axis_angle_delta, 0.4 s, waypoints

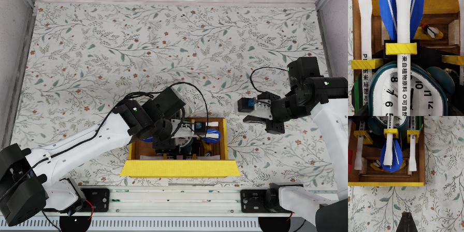R 213 -198 171, 1 57 -82, 100 -1 0, 0. L 180 -5 112, 1 -44 -90, -100 2 -2, 72. Camera -6 11 867, 31 -1 -95, 1 -100 1

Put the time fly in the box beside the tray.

right position: 0.0 0.0 0.0; rotation: 0.34 0.33 0.88 0.1
left position: -0.4 0.5 -1.7; rotation: 0.85 0.36 0.38 3.1; gripper: 6.1
